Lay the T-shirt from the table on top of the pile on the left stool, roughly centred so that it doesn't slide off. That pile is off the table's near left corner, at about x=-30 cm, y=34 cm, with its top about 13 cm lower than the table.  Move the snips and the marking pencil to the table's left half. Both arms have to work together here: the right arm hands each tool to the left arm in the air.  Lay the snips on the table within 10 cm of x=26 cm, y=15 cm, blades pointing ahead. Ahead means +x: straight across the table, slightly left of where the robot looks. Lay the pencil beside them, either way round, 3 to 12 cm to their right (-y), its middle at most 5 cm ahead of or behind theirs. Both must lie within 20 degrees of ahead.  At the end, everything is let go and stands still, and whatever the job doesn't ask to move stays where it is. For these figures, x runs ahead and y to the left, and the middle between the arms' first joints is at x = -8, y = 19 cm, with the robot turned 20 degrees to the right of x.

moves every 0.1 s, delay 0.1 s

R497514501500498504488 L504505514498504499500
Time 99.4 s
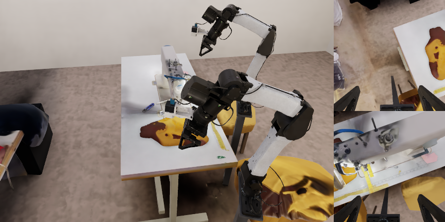C537 R549644572455588512519497598094 L513643406453588508526505597095

R494528502500495508488 L508510527495507498500
R495525502500495508493 L508509525495506498500
R490519502501493513487 L509508525494505499500
R483516503502491517488 L510508525494504499500
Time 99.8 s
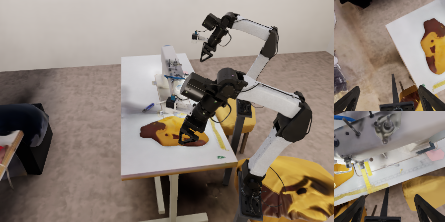C537 R550655572455589510517498598080 L515646414457590509535508593095

R485525502501490517493 L512511532493506499500
R484527502501490518487 L512513534493506498500
R481525502502489520488 L511513531492505499500
R480525502502488522494 L510514532491505499500
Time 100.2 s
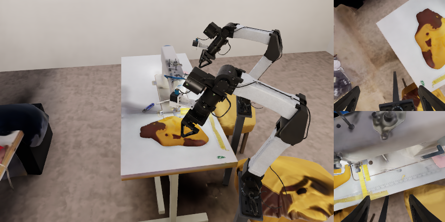C537 R549667573446584506512501599062 L520650426460591508546513588095

R481511502503490519500 L506512521493502498500
R481510502503490519488 L505514521493502498495
R481510502504490519488 L506515524492502498495
R484521501503490519493 L510517532491506498500
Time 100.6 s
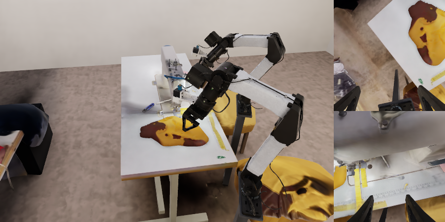C537 R546678574435576502505502600051 L523654436462592505554517583092

R487513500502491515500 L507514524493503498500
R485509500503491516500 L506513521493503499500
R483509502503491518500 L507512524492503500500
R486521501502490517500 L510515532491506499500
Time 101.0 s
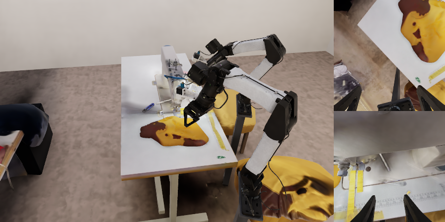C537 R545686575427569498499502600048 L527659446465594502561521576091

R489516500501492513500 L507511525493504499500
R488509500503492514500 L505509523494503500492
R486506501504491515500 L506506526494504501492
R488514500503491515500 L509508533493506501495
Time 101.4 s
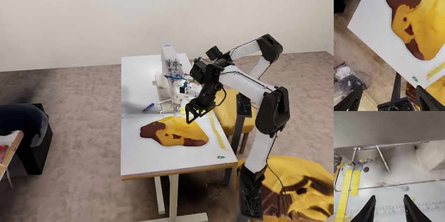C537 R543695575422562494494502600048 L531665456467595498568525569085

R491511499502493512500 L507508525494505501500
R490507499503493512500 L507510522493504500495
R488504500503493514500 L508509524493505501500
R489511499502492513500 L509511532492507500500
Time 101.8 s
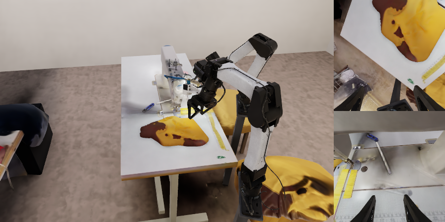C537 R541702575418557491490502599048 L534669466468595497574528562079

R493508498502493511500 L509510524492506500500
R491504499503494511500 L509511521492505500500
R488502500504494513500 L509511521491505500500
R488509500503494512500 L511513528490507500500
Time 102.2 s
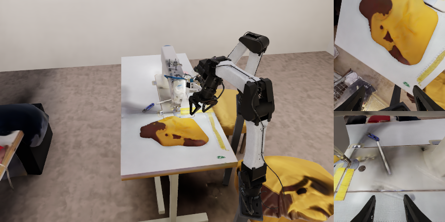C537 R540708575415551488486501599048 L537673477468595495579530553078

R492506498502495509500 L510512521491506500500
R493496499503496509500 L510515518490506500492
R494488500503497508500 L510515518490506500492
R497491498501497506500 L510517526490508500495
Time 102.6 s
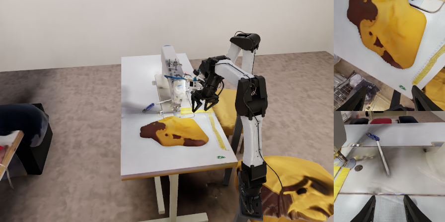C537 R538711576413547486483498599048 L541679487469595492584532545073

R500496496500497503500 L509515517491507500500
R500498496499497502500 L510518511490506500500
R501499496 L509518508490506500500
R501500497 L507519510491506500492
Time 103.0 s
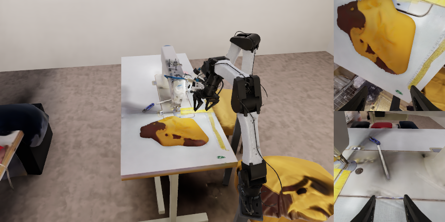C537 R537710576411544485482496598048 L545685495469594490586533538070

R501501498 L507521509491506500492
L504520504493505501492
L500516504496503501495
L499515501497502502495
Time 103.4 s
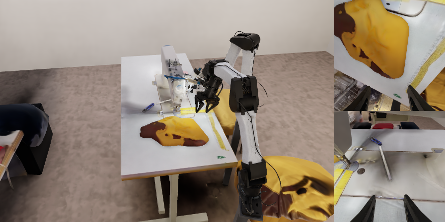C537 R537710575411543484481497598048 L547691499469594488588533533060

L499518497495502501500
L500520494494502501500
L500515495495502501500
L500514495495501501500
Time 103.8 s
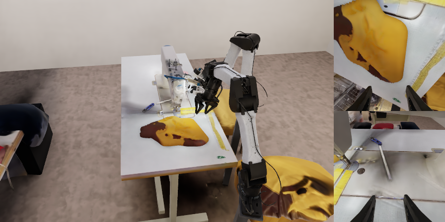C537 R537710575411543484481497598048 L547694500469594488588533533056

L500512494495501501500
L500513493495501501500
L501515492494501501500
L500513492494501501500
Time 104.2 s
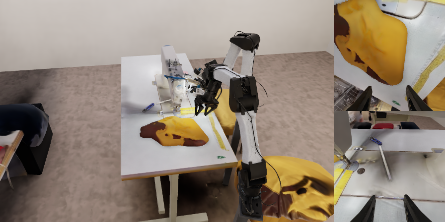C537 R537710575411543484481497598048 L547697500469594488588533533056

L500508493495501501500
L500507494495501501500
L500506493495501501500
L500505493495501501500
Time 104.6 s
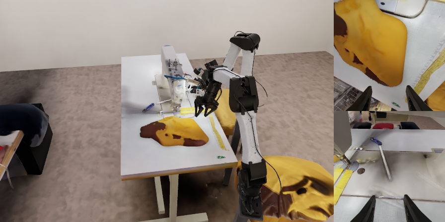C537 R537710575411543484481497598048 L547698500469594489588533533056

L501505492494501501500
L501505492494501501500
L501505492494501501500
L501505493495501500500
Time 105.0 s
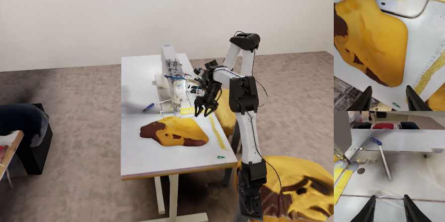C537 R537710575411543484481497598048 L546699500468594488588534532056

L501503494496501500500
L501501496
L500500497
hold
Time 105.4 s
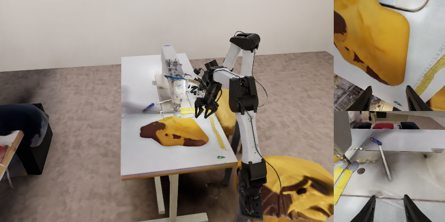C537 R537710575411543484481497598048 L547700498467593485588536530056

hold
hold
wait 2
R491506499500498500500 L499507502
R483512498500496500500 L498515503501499500500
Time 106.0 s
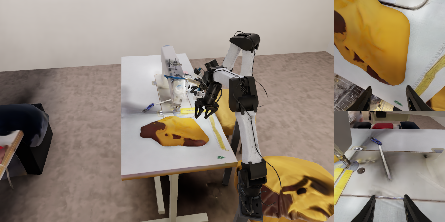C537 R537710575412544484481497598048 L547700498468593484589536530056

R471515496501495501500 L497520504
R461508496503494504500 L495522507
R461500497504496506500 L494521509503498500500
R465495500504498507500 L495520510504498501500
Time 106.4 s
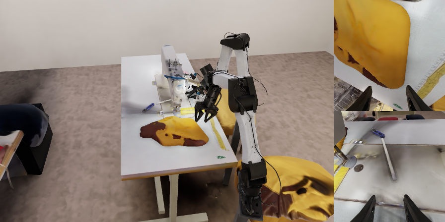C537 R532718572415547478475501597048 L547706497468593482589536529056

R471494501503500506500 L496520509504498501500
R473495501502501505500 L496521507503498500500
R476497500502501504500 L496521508504498500500
R479499499501501504500 L496520508504498501500
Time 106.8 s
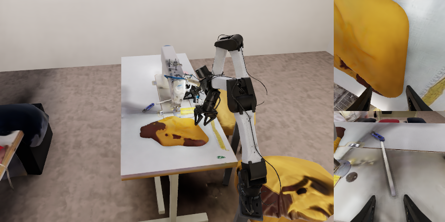C537 R525720571414545477474498596048 L547712497468593482589536529056

R484499500 L496514507504498501500
R490501500 L496512507504498501500
R493502500 L496510507504498501500
R494503500 L497511506503498500500
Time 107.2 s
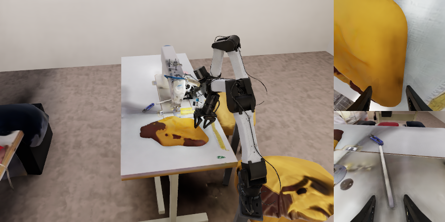C537 R521720571412543478474496596048 L547717498468593482589536529056

R495504500 L497510505503498500500
R496504500500501499483 L497508505503498500484
R496504499500501498483 L497506504503498500484
R496503500500501498460 L497506504503498500471
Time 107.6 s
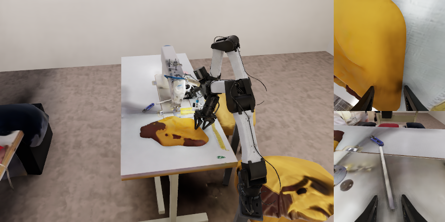C537 R521720571412542477474496596036 L547719498468593482589536529045

R496503501500501498468 L497507504503498500479
R497503502500501498487 L497507504503498500469
R498503501500501499493 L497508504502498500479
R499503500500501499493 L498508504502499500491
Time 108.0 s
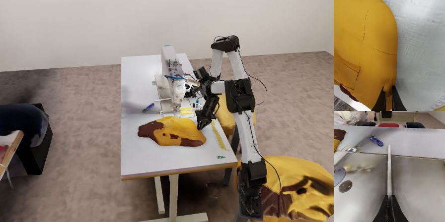C537 R520720571412542478474496596008 L546720498467593483588536529010

R500503499500501499493 L498508504502499500492
R500503499 L498508504502499500492
R501503499 L498507504502499499492
R501503499 L498507504
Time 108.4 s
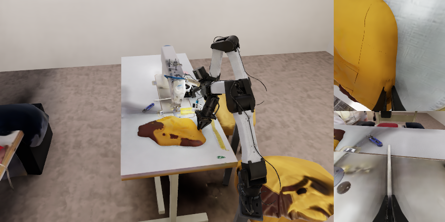C537 R520720571412542479475495597008 L546720498467593483588537529009

R501503499 L498507504
R501503499 L498507504
R502503499 L498506503
R502503499 L499506502
R502503499 L499506502
R502503499 L499506502
R502503499 L499506502
R502503499 L499506502
R502503499 L499506502
R501503499 L499506502
R502503499 L499506502
R502503499 L499506502
R502503499 L499506502
R506498500 L502500500
R511493502 L506494498502500499492
R517490504 L509489495
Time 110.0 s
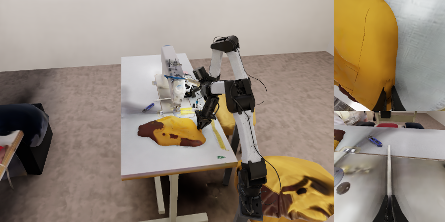C537 R519720571412542479475496597007 L546720498467593483588537529009

R523488504 L513483493503500499492
R531483506500498500493 L521473489504502498492
R536478507501496501493 L528463483504502498492
R530476505502495502493 L529461483503502498492
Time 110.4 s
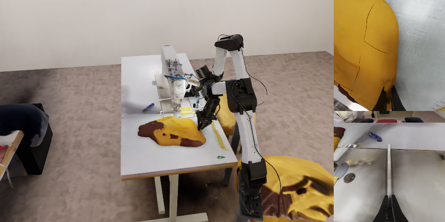C537 R527719573414546480477499597008 L548720496467593485588536530009

R524474501503492504493 L532455486505503498492
R520473497503490505493 L533452484507503498492
R521471497503490506493 L537451479507503498492
R516472498504491507493 L530456484506502499492
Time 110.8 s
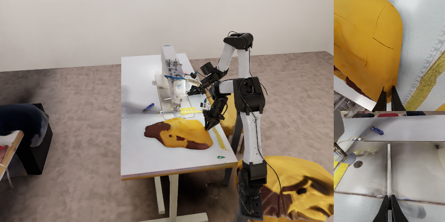C537 R537717575417551478475502597007 L556714491468594488590534526009

R514471496504490508493 L531459484506501499492
R513469496504490508493 L533463480506501499492
R514467499505490509493 L538463474506502498492
R507468501505491510493 L532464479506501498492
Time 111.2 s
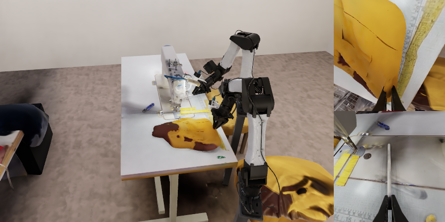C537 R544715573421555473471505596007 L566707486469595492592532524009

R507468501505491510493 L532465481506501498492
R508468500505491510493 L533469479506501498492
R511466502506491510493 L539471473506502498492
R506467502506492511493 L533473477505501498492
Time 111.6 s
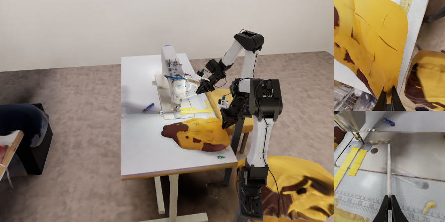C537 R550713573424557469467506594007 L576703481470595497593530521009

R507469500506491510493 L532474478506501498492
R509470499506491509493 L533477478506500498492
R511469501506491509493 L538479473506501498492
R507470502506493510493 L532479479506500498492
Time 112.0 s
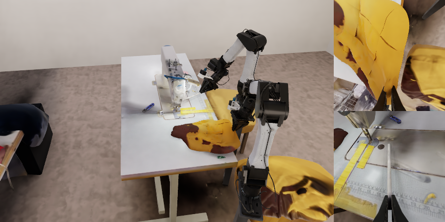C537 R555711572428559465461507592007 L587701475472596500594528518009

R508471498506491509493 L531481479505499498492
R511471494506490508493 L532484479504499498492
R514470494506489507493 L537487475503500498492
R510473497507492507493 L530486478503500498492
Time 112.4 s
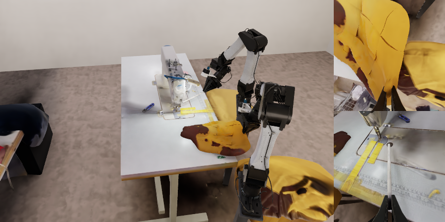C537 R561708570432560459454508588007 L598700470473596504595526515009

R510472489506490506493 L529487478503499497492
R510470481505488505493 L530489478504498497492
R511467476505485504493 L535492476504499497492
R507471482505488505493 L530491481503499497492
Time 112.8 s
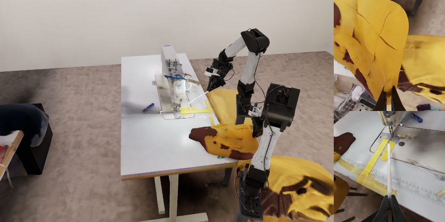C537 R566704565438562452445509583007 L609702464474596504596526511009

R505472476504488504493 L529492484504498496492
R504473471503487503493 L531496485504498496492
R503470465503486503493 L537500483503499497492
R501474474503490504493 L531500485502500497492
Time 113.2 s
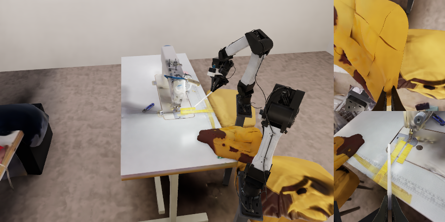C537 R570699556449565443433512573007 L619704459476597507597523509009

R499475473502491503493 L530503487501499497492
R497476470501491502493 L531503489501498497492
R496474463501489502493 L536505488500499497492
R495477473500494503493 L532501489500499497492
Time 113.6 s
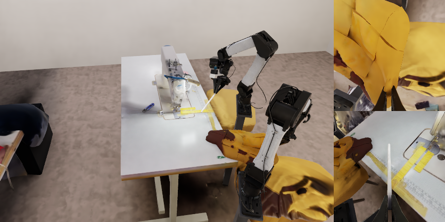C537 R573695545462567436422514561007 L628709455476597506597523507009

R493478472500495503493 L535499492501499496492
R492479469499495502493 L537499494501499495492
R490477461500492503493 L543503493501500495492
R487478473499496505493 L535500493501500496492
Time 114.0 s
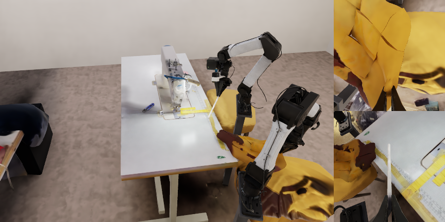C537 R575692533476569432416520550007 L638715451477597503597523504009

R483478473499498506493 L534501494501499496492
R481479470498498505493 L536502494501499496492
R482478460498494506493 L543505494501500495492
R480478470497497508493 L534501494500500496492
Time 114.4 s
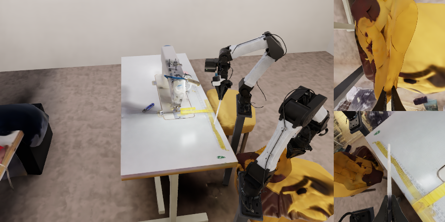C537 R576690523488572431412525541007 L648721449478598502598521502009

R476478469496499508493 L534501493499500496492
R473479465495498507493 L536502493498500496492
R472478455495494506493 L541506491497500497492
R473478463494497507493 L534503490497500497492
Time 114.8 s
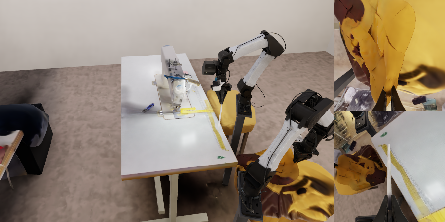C537 R575690513498573432410528534007 L658727448480598502598520500009

R467479464493498508493 L533503489497500497492
R464480463492497507493 L534503488496500498492
R460480457492494506493 L540507488495500498492
R465479463491495508493 L533503487495500498492
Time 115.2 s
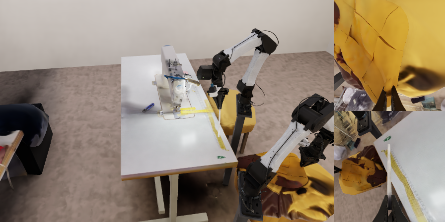C537 R570690503506574433410533528007 L668734447482598500598518498009

R465477463490494508493 L530502486495500499492
R466477461489493507493 L530501487495500500492
R463477455488491505493 L537505488495500500492
R470477462488492505493 L529502487495501500492
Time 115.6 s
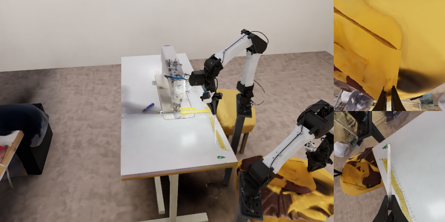C537 R562691493513574434409535522007 L679741445483599496599516496009

R474476461487491503493 L525500485495501501492
R478474460486490502493 L522496486494500502492
R480475459485489501493 L524496487494500501492
R484476463485490501493 L521496486494501502492
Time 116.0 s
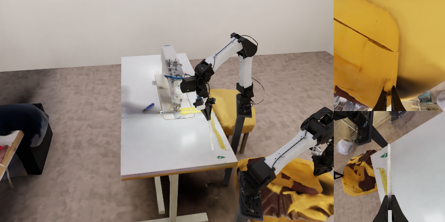C537 R554692483521573434409539514007 L688747444485599494599515494009

R490475474486493502493 L511491485495500503492
R491474477486494503493 L508489486496500503492
R492473478486494503493 L507487486496500503492
R490474477486494503493 L508487488496500502492
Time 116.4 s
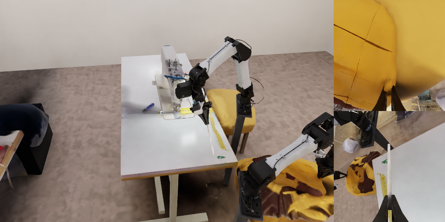C537 R552693478527570434410543508007 L693750443484598491599515492009

R491475478487494503493 L508488488496500502492
R493475480487495503493 L506488488497500502492
R493475480487495503493 L506487488497500502492
R493475481487495503493 L506488488497500502492
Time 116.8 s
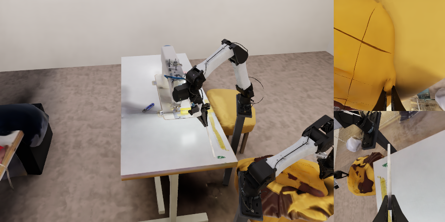C537 R551693474532569435411545504007 L695752443484598490599515492009

R492476480487495503493 L507488488497500502492
R493476484487496503493 L505488488497500502492
R495475486487497503493 L502487488497500502492
R496475489488498504493 L499486488497500503492
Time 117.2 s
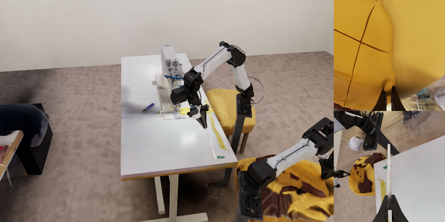C537 R550693472535568435411546500007 L698752443485598489599514492009

R495475489488499504493 L499485489497500502492
R494475488488499505493 L499485489497500502492
R493475488488499505493 L499485489498500502492
R494477489488499505493 L499486489498500502492
